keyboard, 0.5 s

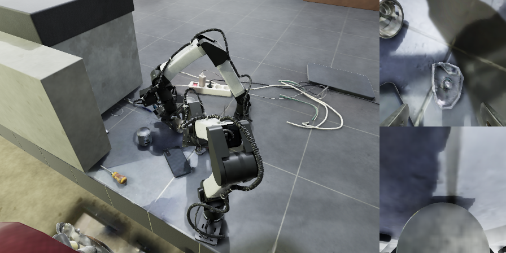R -56 745 826, 32 93 -19, 55 -2 83, 59. L 36 706 683, 5 84 54, 100 0 -9, 77. Camera 773, 0 67 74, 100 0 0

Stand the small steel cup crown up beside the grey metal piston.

R> a2 r25 q2 j4 x41 L> d1 f3 w2 x1
